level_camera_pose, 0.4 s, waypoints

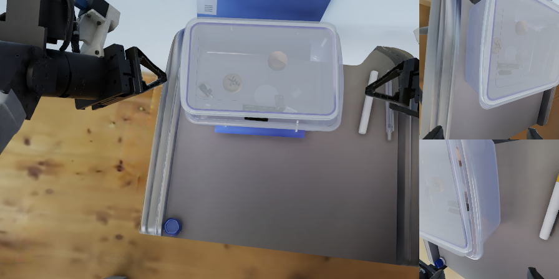R 271 612 214, -58 79 18, 79 61 -13, 64. L -97 583 226, 62 76 21, 77 -64 3, 64. Camera 744, 0 97 23, 100 0 0
R568653303442579518579561487064 L476646306562576521577436503064

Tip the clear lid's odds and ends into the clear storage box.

R564646304436573522573567491065 L476645306563576519577436502065
